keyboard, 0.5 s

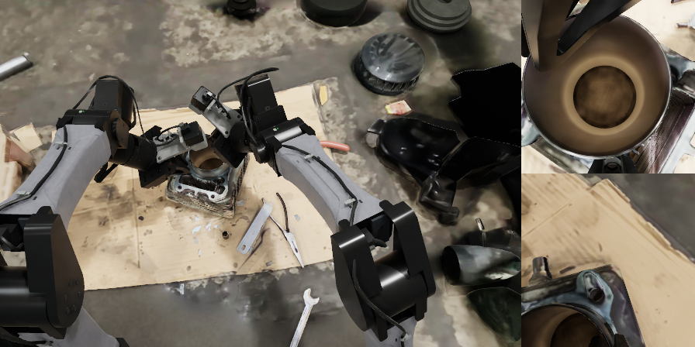R -92 710 393, -63 69 36, 52 2 86, 10. L -154 726 335, 54 83 15, 27 -1 -96, 12. Camera 821, 0 91 40, 100 0 0

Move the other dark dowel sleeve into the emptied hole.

R> a1 s1 x10 L> d4 r27 w3 i1 e1 l1 x12
